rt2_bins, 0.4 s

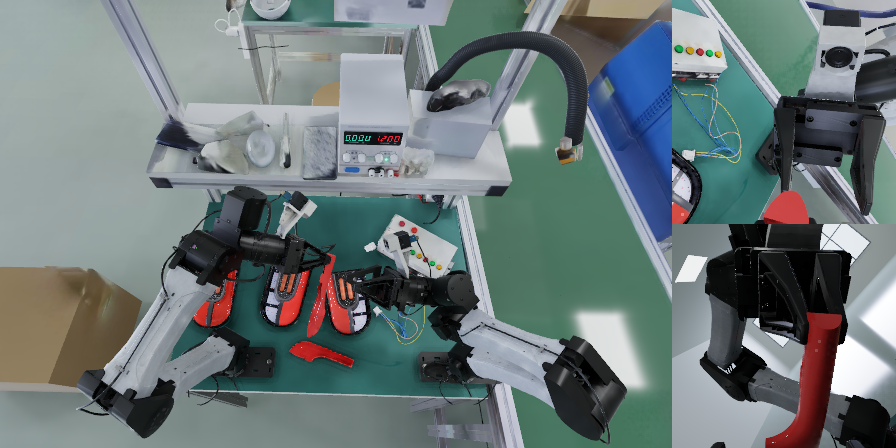R 108 -7 303, -3 96 28, 60 24 -76, 54. L 147 59 328, 6 -89 -45, -56 -40 72, 18. Camera -147 31 971, 50 1 -86, 2 -100 1

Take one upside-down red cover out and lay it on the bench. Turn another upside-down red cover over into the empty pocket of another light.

0 128 135 130 128 129 128 108 128 127 131 126 127 126 222
